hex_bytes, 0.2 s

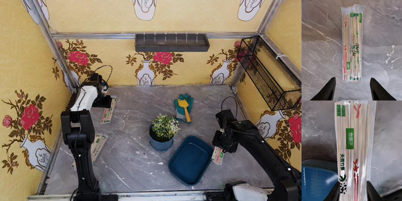R 348 769 362, 11 98 19, 87 -1 -49, 38. L -272 782 621, 2 96 29, 100 1 -9, 59. Camera 882, 0 76 65, 100 0 0

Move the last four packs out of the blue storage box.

8AE99B96082F800769C8F8008008008008008005F2
